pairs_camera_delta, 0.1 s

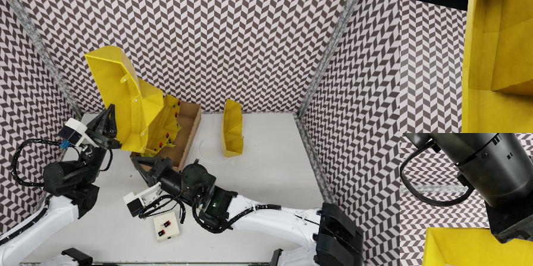R -163 76 606, -86 -43 25, 6 -60 -80, 14. L -223 -60 576, 38 -92 -7, 89 39 -23, 3. Camera 870, 0 -64 -77

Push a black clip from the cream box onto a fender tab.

R: position x=-5 y=-4 z=+8 rotation rx=-0.3 ry=+0.7 rz=+0.3 grip=-14 | L: position x=+0 y=+0 z=+0 rotation rx=+0.1 ry=+0.0 rz=+0.0 grip=-3
